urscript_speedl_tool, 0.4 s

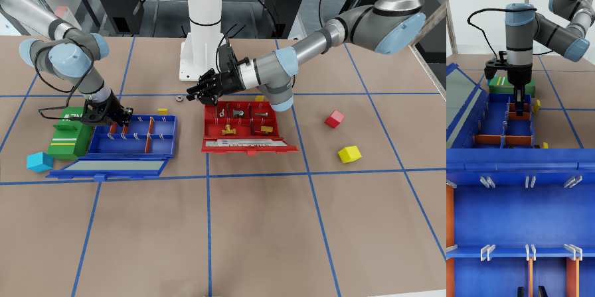R -365 656 404, 0 100 2, -100 0 -2, 19. L -79 487 418, -91 42 -4, -4 0 100, 24. Camera 704, 4 91 42, 100 -5 0

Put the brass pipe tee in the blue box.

speedl(in_tool([0.000, -0.001, -0.034, 0.00, 0.00, 0.00]), a=5) # right
rq_move(201) # right
speedl(in_tool([0.000, 0.000, 0.000, 0.00, 0.00, 0.00]), a=5) # left
rq_move(187) # left
